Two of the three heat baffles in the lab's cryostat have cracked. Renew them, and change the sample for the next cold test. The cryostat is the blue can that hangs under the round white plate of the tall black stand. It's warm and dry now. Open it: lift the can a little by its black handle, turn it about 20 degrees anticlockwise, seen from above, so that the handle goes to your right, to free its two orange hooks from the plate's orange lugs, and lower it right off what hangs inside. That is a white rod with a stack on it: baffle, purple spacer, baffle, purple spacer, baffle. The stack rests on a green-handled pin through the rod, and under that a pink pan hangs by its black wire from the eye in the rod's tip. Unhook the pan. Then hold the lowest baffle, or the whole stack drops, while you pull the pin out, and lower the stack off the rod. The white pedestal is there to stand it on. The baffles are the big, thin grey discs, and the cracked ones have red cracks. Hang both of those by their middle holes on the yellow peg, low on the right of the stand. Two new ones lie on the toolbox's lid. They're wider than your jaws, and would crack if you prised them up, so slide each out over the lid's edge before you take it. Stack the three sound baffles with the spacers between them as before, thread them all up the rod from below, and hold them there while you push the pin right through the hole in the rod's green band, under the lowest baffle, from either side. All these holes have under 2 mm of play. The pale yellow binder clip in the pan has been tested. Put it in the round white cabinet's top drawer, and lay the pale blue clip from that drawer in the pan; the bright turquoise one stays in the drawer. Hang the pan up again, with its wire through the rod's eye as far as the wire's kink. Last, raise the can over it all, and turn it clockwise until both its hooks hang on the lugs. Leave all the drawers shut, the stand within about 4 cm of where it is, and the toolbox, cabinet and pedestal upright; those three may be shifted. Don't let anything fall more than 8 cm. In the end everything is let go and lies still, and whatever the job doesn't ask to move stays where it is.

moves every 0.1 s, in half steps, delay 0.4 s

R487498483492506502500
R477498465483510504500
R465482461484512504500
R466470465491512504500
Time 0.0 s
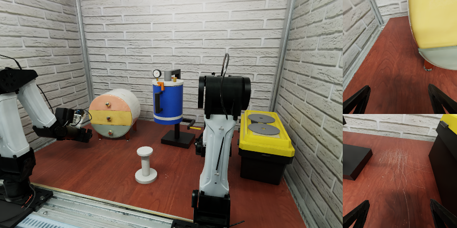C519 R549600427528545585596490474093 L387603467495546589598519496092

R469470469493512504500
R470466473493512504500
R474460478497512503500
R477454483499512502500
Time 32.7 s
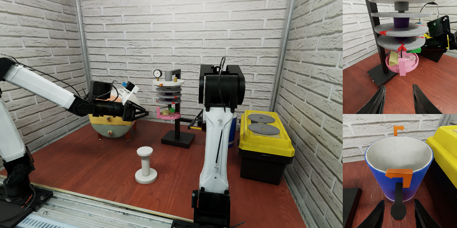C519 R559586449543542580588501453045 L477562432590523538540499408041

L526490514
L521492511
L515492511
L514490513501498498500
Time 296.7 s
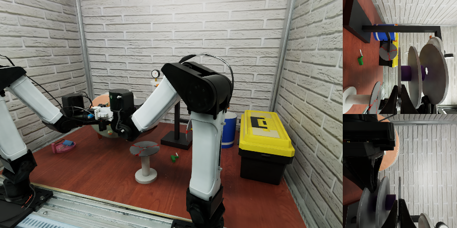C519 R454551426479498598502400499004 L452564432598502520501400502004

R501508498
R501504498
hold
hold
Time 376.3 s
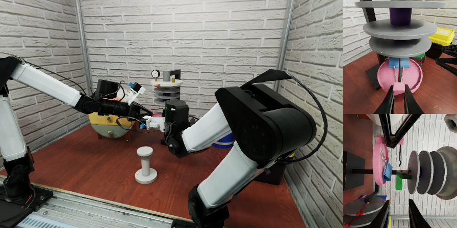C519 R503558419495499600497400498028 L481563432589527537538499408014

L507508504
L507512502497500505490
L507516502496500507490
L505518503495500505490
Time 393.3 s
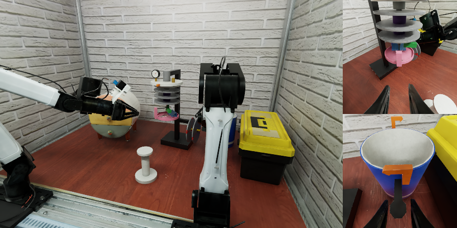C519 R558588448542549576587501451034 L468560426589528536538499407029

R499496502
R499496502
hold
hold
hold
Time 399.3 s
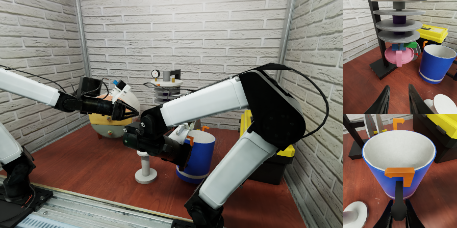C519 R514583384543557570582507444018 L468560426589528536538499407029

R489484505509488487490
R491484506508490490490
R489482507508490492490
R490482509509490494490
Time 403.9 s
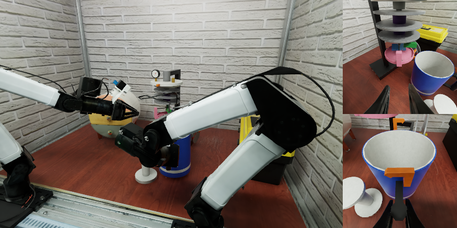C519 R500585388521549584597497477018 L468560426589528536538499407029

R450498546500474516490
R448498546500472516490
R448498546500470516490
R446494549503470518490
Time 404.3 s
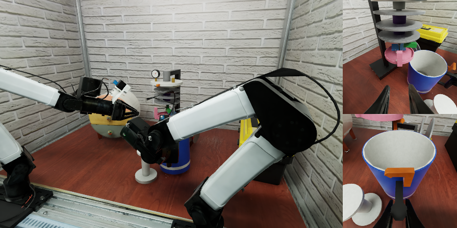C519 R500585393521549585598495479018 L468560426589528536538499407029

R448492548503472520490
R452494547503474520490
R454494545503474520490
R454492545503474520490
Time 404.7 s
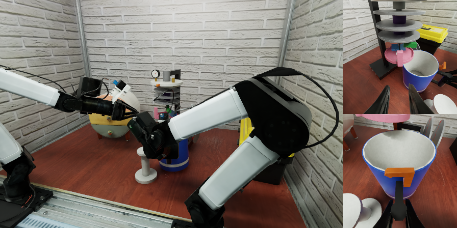C519 R500586399518550585598493484018 L468560426589528536538499407029

R453492543503472518490
R453492543503472518490
R453492543503472518490
R452492539502472516490
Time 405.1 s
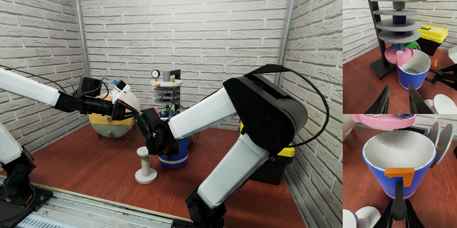C519 R500586405516550585599493485018 L468560426589528536538499407029

R451490535502472516490
R456492530502474514490
R460492529502476514490
R462494528500478515490
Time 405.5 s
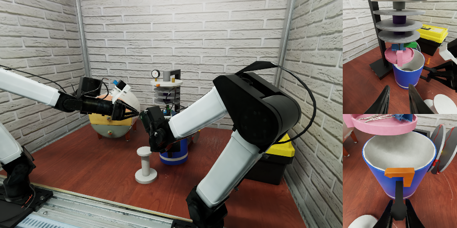C519 R501586410515550585599495486018 L468560426589528536538499407029

R464494528499480513490
R464494522499480513490
R465494515501480512490
R464496511501480512490
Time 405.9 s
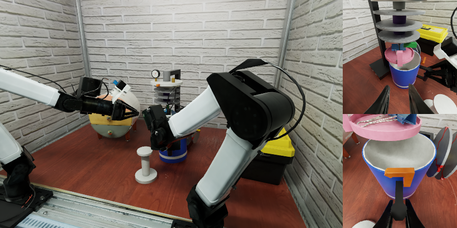C519 R501586413513550586599495488018 L468560426589528536538499407029

R464496511501480512490
R464496511501480512490
R464496511501480512490
R463496509501480512490
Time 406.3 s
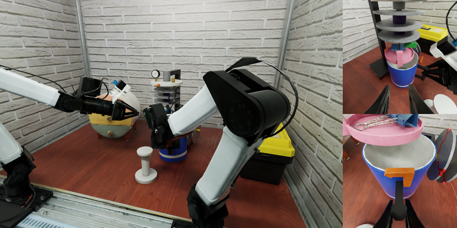C519 R501586415513550586599496488018 L468560426589528536538499407029

R464496505501482512490
R466496503501482512490
R471496501501486512490
R478496502501490510490
R486496502500494508490
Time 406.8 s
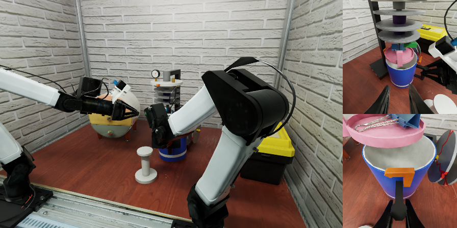C519 R501586416512550586599495489018 L468560426589528536538499407029

R494496500
R498496500
R500496500
R502496500
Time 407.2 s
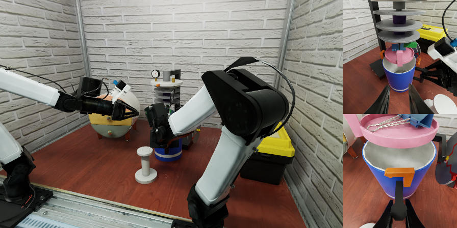C519 R498586417505551586600499495018 L468560426589528536538499407029

R502496500
R502496500
R502496500
R502496500
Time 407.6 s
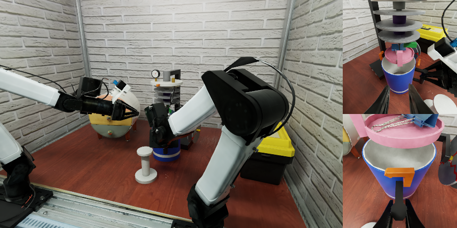C519 R497586417503551586600500497018 L468560426589528536538499407029

R502496500
R502496500
R502496500
R502492501504504499490
R502486501507506496490
R504482499505504495490
R506478499503504495490
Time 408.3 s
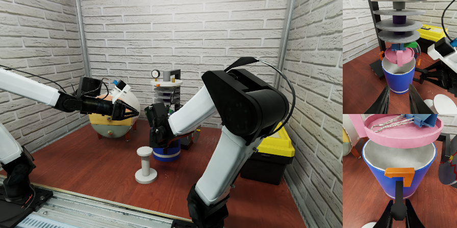C519 R497586417503551586600501497018 L468560426589528536538499407029

R508470500503504495490
R507462502503506495490
R504454507505506497490
R502448510508506498490
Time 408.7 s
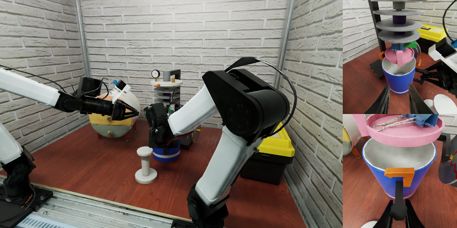C519 R496586416503551586600500497018 L468560426589528536538499407029

R502442510508506500490
R502440510508506500490
R502436510510506499490
R504434509510506499490
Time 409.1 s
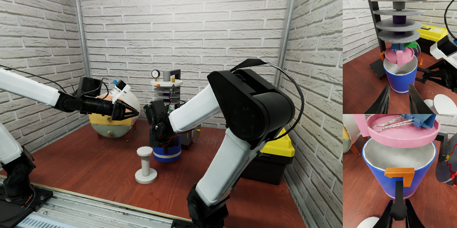C519 R497585415503554584600498497018 L468560426589528536538499407029

R504432509510506499490
R505430511508506500490
R503424514513506501490
R500418516515506502490
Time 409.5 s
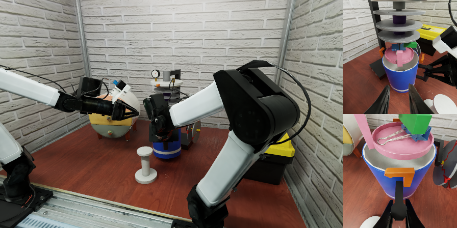C519 R497580415503554584600498497018 L468560426589528536538499407029

R502434514513506503490
R503450512513506501490
R504464509510506499490
R506470509510506499490
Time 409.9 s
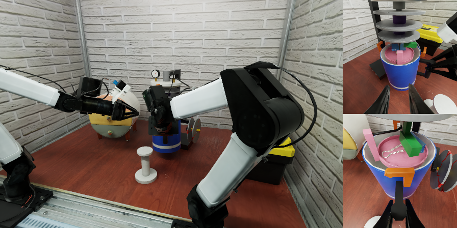C519 R496573415503553585600499497018 L468560426589528536538499407029

R504468509510506499490
R505466511511506501490
R502468510511506501490
R502472508509504502490
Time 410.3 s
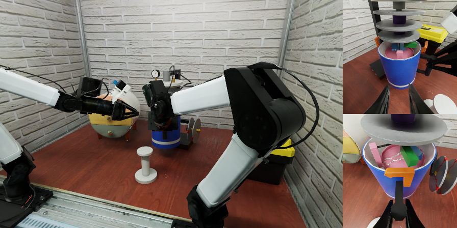C519 R496570415503553585600500497018 L468560426589528536538499407029

R501482506506502500490
R499492504
R499496504
R497498503
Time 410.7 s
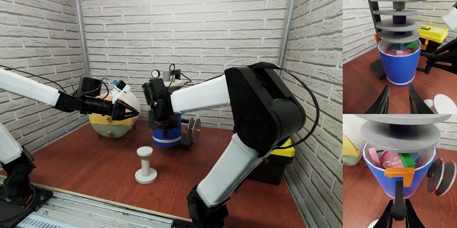C519 R497567416504551586600499495018 L468560426589528536538499407029

R497498503
hold
hold
hold
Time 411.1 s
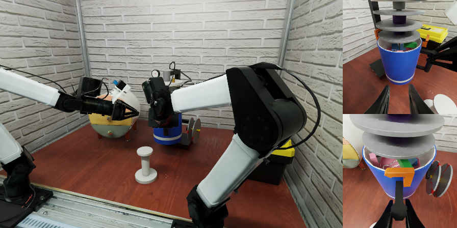C519 R497566416505549587600500494018 L468560426589528536538499407029

hold
hold
R501494498498500499490
R503484495495500497490
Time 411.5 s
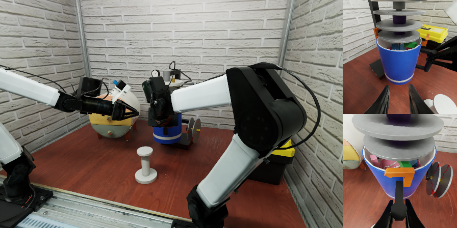C519 R497565417505548587600500494018 L468560426589528536538499407029

R502472493495500497490
R504468493493500496490
R506472490493500496490
R507476488492500494490
R507480488490500494490
R507478488490500494490
R506474490492500494490
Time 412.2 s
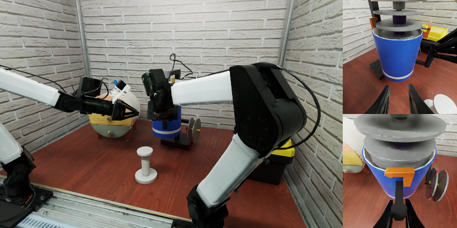C519 R496558418504547588600501494018 L468560426589528536538499407029

R504474491493498496490
R504484493492500494490
R504492493492500494490
R502500493492500494490
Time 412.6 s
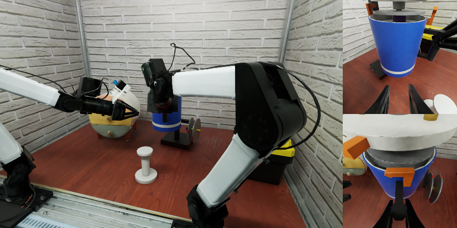C519 R496551417504547588600502494018 L468560426589528536538499407029

R502502493492500494490
R499494496495500495490
R500488498
R498490500
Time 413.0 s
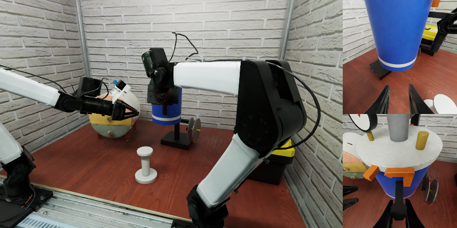C519 R497545417504546589600502494018 L468560426589528536538499407029

R498492500
R499494502
R499494502
R497494503
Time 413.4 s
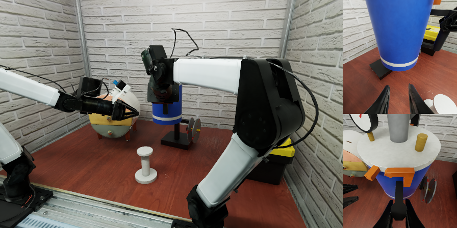C519 R497544416505548588600500495018 L468560426589528536538499407029

R497494503
R499494502
R499494502
R500494500
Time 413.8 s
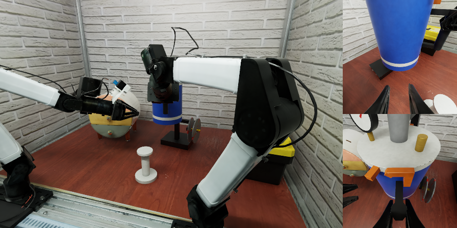C519 R497544416505548587600500495018 L468560426589528536538499407029

R500494500
R500494500
R500494502
R500494502
R503492503509512502490
R505490505513524503490
R501494506513528503490
R500494506511528503490
R500492506509528502490
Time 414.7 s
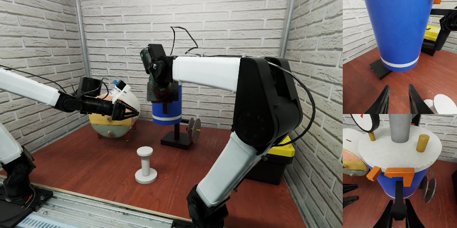C519 R497544416505549587600499495018 L468560426589528536538499407029

R501492504509526502490
R502494501506526500490
R500496500506526499490
R502496500506526499490
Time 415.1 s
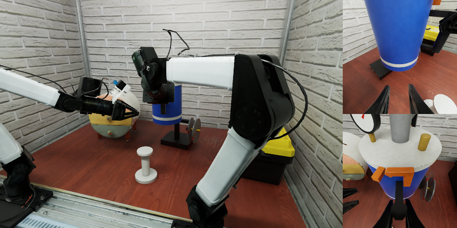C519 R495544417513546588599499486018 L468560426589528536538499407029

R502498500507526496490
R500498500505522497490
R499498502505518497490
R499496502503514497490
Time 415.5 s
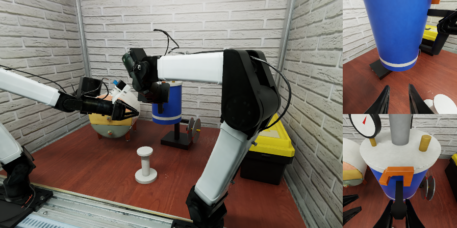C519 R492543418521544587597501476018 L468560426589528536538499407029

R495496503503510495490
R497496503503508495490
R498496500503504495490
R502496500503504495490
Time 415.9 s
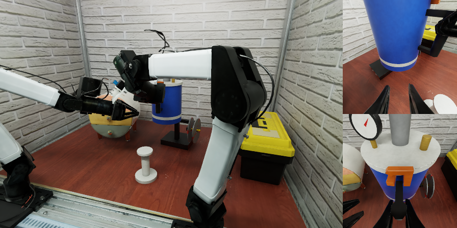C519 R491543418528543586595501469018 L468560426589528536538499407029

R502496500503502495490
R502496500503502495490
R502496500503502495490
R502496500503502495490
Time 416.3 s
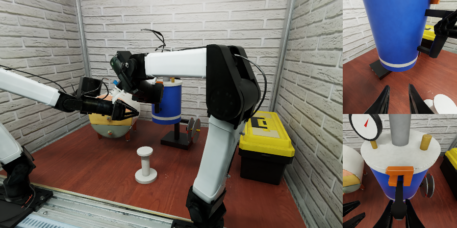C519 R490543418530543585594502466018 L468560426589528536538499407029

R502496500
hold
R502496501
R502498501
R502498501
R502498501
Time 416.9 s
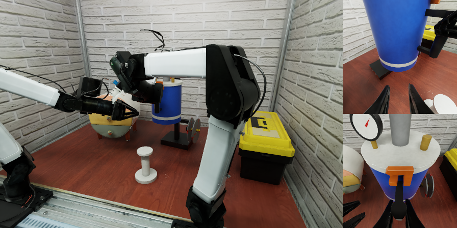C519 R490543418531543585594501466018 L468560426589528536538499407029

hold
R504500499501510498490
R505504495504520499490
R498504499502520500490
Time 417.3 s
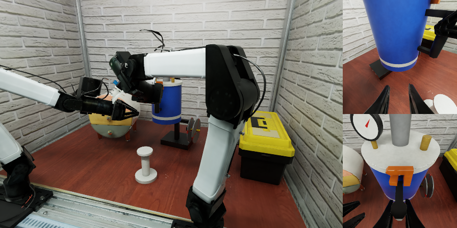C519 R490543418531542585594501465018 L468560426589528536538499407029

R498504499500516500490
R498504500498512500490
R500504500497508503490
R504512499494506501490
R508518498494504500490
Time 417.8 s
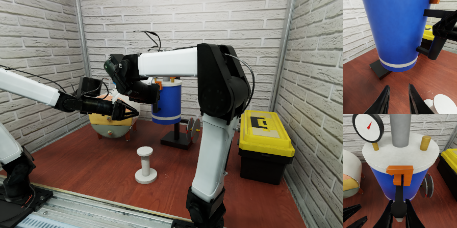C519 R488543419537540584591501460018 L468560426589528536538499407029

R510522498492504500490
R510522498492504500490
R510520498494504500490
R509520496492504500490
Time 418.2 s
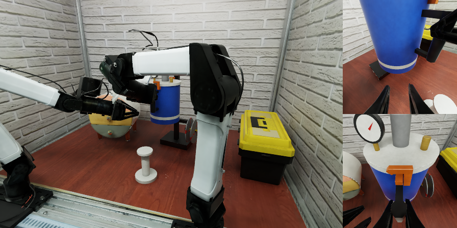C519 R486543420539540583590502457018 L468560426589528536538499407029

R509520496492504500490
R511520495491502498490
R511520495491502498490
R511520495491500498490
R509520494491500498490
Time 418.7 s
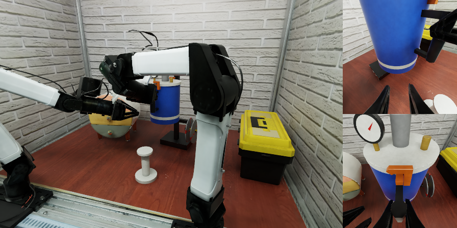C519 R486543420539539583590503457018 L468560426589528536538499407029

R506518492491500496490
R506518492491500496490
R505516495493498496490
R503516495493498496490
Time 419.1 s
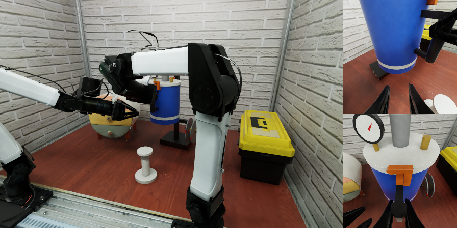C519 R486543420539539583590503456018 L468560426589528536538499407029

R503516495493498496490
R503516495493498496490
R503514495493498498490
R503514495493498498490
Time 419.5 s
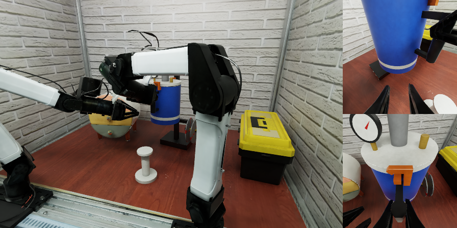C519 R486544420540540583589503455018 L468560426589528536538499407029

R503514497493498498490
R503514497493498498490
R501514498493498498490
R501514498494498500490
R500512498
R500512498
R500510498
R500510498
R500510498
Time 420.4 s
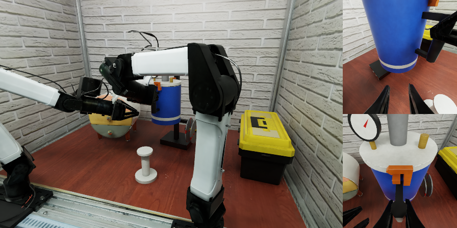C519 R487544419540540582589502455018 L468560426589528536538499407029

R500508498
R500508498
R500508498
R500508498
R500508498
R500508498
R500508498
R500506498
R500506498
R500508498
R500508498498500499528
R500506498498500499528
R500502500500500498523
R491476506513500501500
R488468511517502504500
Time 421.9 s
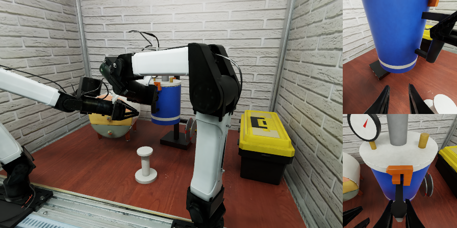C519 R487544419539541582590502456020 L468560426589528536538499407029

R490468511517502504500
R494470508515502502500
R495474505513502501500
R497482488508504498500
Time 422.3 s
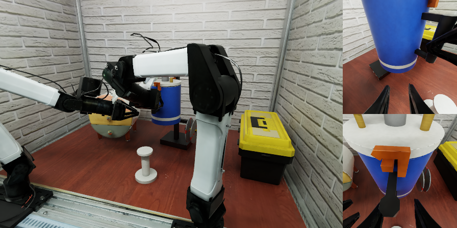C519 R489549418540547579590496457044 L468560426589528536538499407029

R499488471504506499500
R498494459500506498500
R501504454498508499500
R500510451497508497500
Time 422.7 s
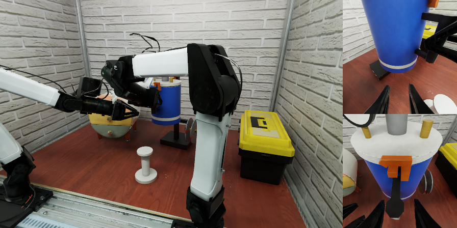C519 R488547419540543581590500456044 L468560426589528536538499407029

R498514451495508495500
R498512453494506493500
R506510467496506493500
R504508476496504493500
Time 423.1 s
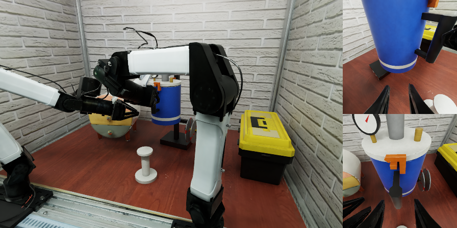C519 R485544413540541582589503455044 L468560426589528536538499407029

R500508484497504495500
R494506485497502495500
R492508485497500495500
R494506485496500493500
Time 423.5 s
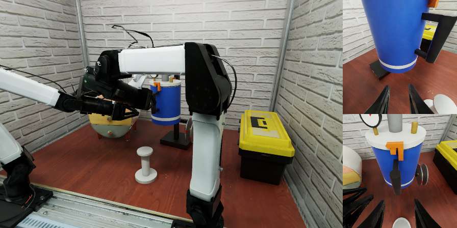C519 R483545407540541582589503455044 L468560426589528536538499407029

R492506485496498493500
R491506488496498493500
R498508490496500493500
R502508493496502493500
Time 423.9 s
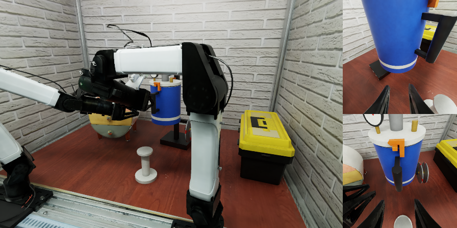C519 R481545406540541582589504455044 L468560426589528536538499407029

R505508497496502493500
R505506497496502493500
R505506497496502493500
R505506497496502491500
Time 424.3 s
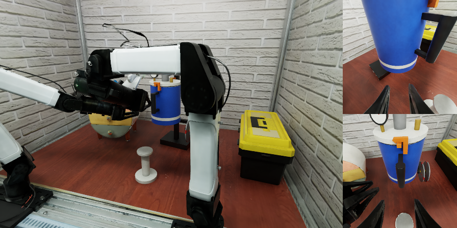C519 R479545404538541583590505456044 L468560426589528536538499407029

R505506497496500493500
R504504499497500495500
hold
hold
